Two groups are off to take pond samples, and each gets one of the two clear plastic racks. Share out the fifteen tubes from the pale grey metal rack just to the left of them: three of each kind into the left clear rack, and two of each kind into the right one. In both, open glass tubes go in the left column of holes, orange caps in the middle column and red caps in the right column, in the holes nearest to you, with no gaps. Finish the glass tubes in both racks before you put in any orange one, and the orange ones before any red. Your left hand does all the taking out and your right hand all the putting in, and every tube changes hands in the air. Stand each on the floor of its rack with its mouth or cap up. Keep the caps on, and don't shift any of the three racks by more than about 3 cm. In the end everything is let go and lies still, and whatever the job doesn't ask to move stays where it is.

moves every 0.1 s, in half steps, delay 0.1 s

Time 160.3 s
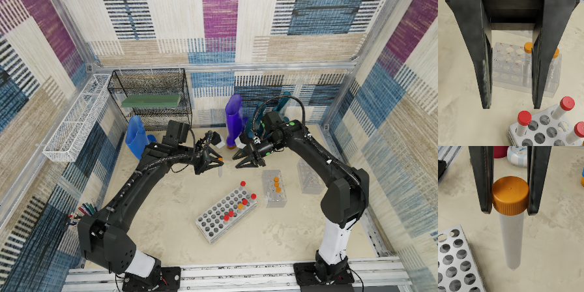C551 R504662355416549479478505597035 L497652351581555520525498403021

R442524491506504472500
R431524488505504476500
R436520494505506481500
R462516507504508488500
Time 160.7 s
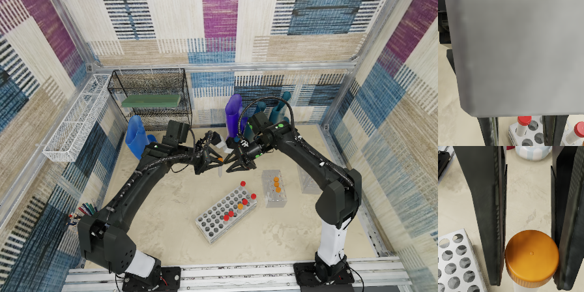C551 R494664351421556476475506597035 L497652351581555520525498403021

R481514515504510491500
R492510517505508494500
R496508515505508494500
R499508512504506495500
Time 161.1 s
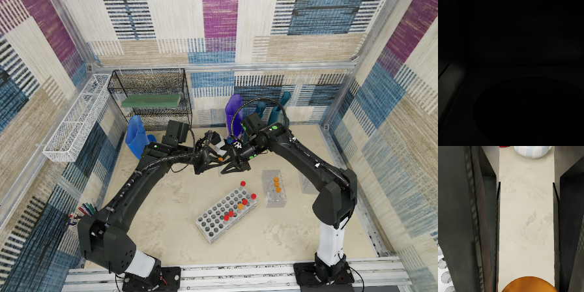C551 R491665351422558477476507597035 L496652351581554520525498403021

R497506510505506496500
R497506510505504496500
R498508509505504496500
R500506507504504495492
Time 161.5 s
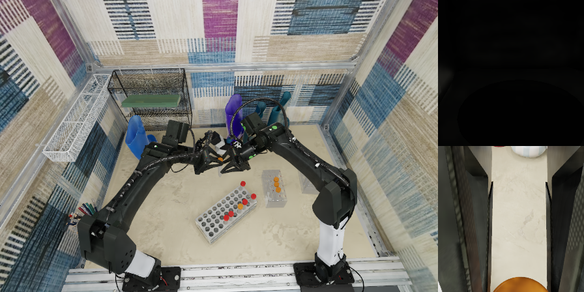C551 R491665351422558478478506597035 L496652351581554520525498403021

R499504504502502497492
R502504501501502498478
R502502501501500498482
R503502500500500500490 L500502500500500500514
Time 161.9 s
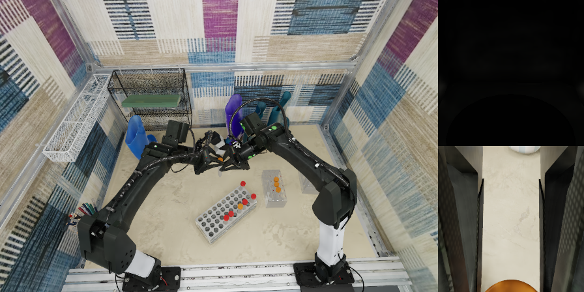C551 R491666352422560480479505598017 L496652351581554520525498403021

L501502498500500500514
R506502499 L489496494500500500509
R508502499 L477490490
R528498503500502500506 L471486488
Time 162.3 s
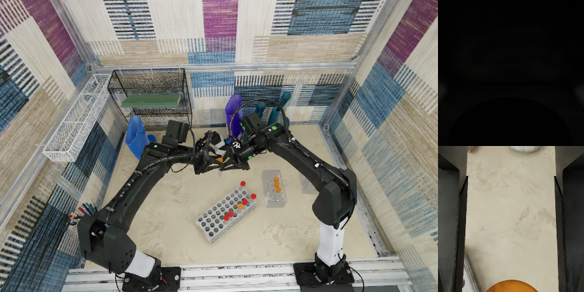C551 R491666352423560480479505598015 L496652352581555520525498403034

R545496507502504501500 L468482486500498500500
R571492506502508501500 L479482479500496500500
R591484506503514502500 L488486473501494498500
R592472502506514505500 L492490471501492498500
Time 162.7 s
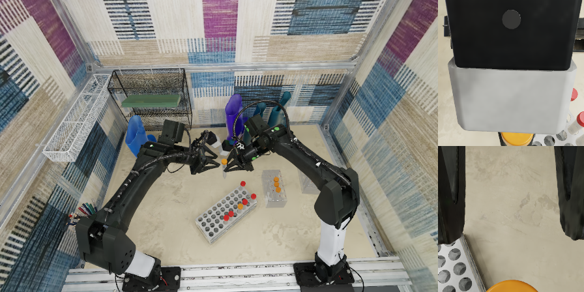C551 R497670354423562481483508598015 L493652351580556521527498404034

R591466499508514506500 L497510470499490502500
R590470498508512506500 L502522474496486505500
R592478497504512505500 L509528474498484506500
R592482495504514505500 L511528473498480506500
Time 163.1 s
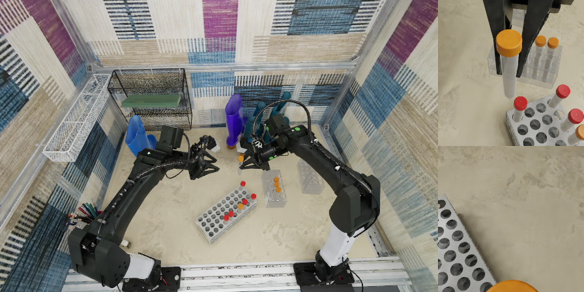C551 R512668356422562491494506600015 L493653347579557523530498405034

R590480493502512507500 L509528474501478506500
R588478489502512507500 L508528476501478506500
R587474491503512510500 L509528479499476504500
R587478488501512508500 L510530480499476504500
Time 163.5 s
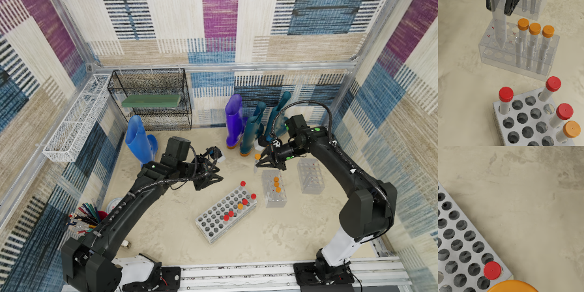C551 R527668359422563501505505600015 L496659341575560527536497407034

R585478487501510508500 L510530480500476503500
R584478486501510508500 L510528480502476504500
R584478486501510508500 L508526483502474504500
R582478484503512510500 L508526483502474504500
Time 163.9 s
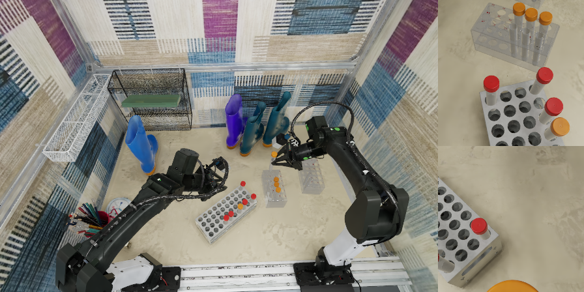C551 R543668361423563509515505599015 L499665335571563531542497409034

R580478483503512510500 L508528483502474504508
R579476485503512510500 L506530482500474503508
R576476485503512510500 L505528484502472501505
R577476488503512510500 L505528486502472501500
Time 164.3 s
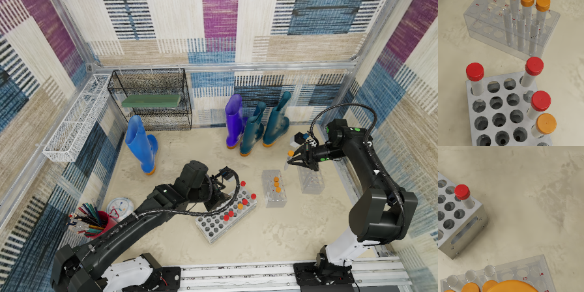C551 R558668362425563517526505597015 L502671330566566535548498412041

R578476494504512508500 L505526486503474502500
R578476496503512510500 L507524488503474502500
R577490501503512510500 L504524488503476500500
R574502501503512510500 L503524490503478500500
